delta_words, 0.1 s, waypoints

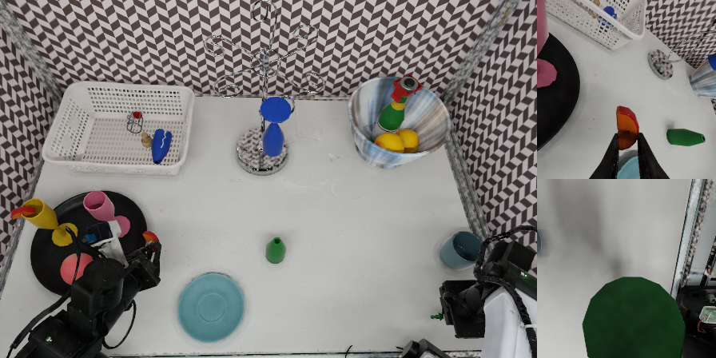R 397 783 125, 5 100 0, 2 -1 -100, 7. L -210 721 240, 24 52 82, 83 -55 11, 20. Camera 851, 3 87 49, 100 -3 0

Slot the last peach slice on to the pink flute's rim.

R left 1 down 1 away 1 tipaway 0 close 7 L left 25 up 40 away 35 tipaway 11 ccw 18 tipright 14 close 1
